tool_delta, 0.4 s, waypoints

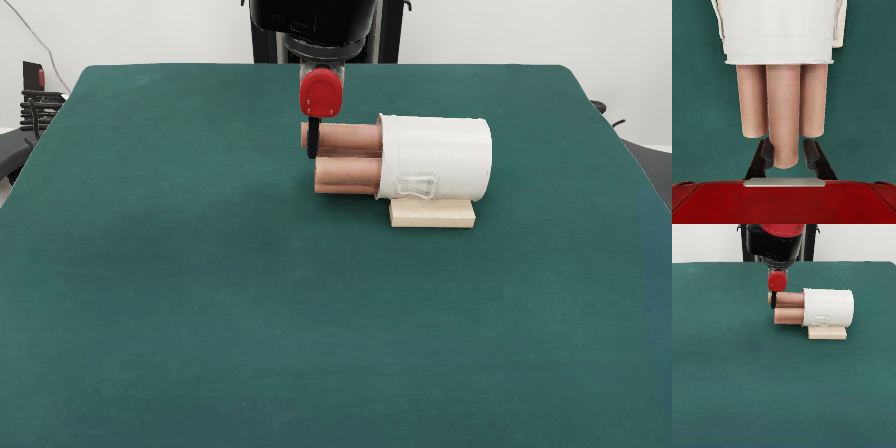R -11 320 486, -4 99 10, 0 10 -100, 26. Camera 404, 2 68 73, 100 -3 0

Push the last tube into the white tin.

R507502500500500500488
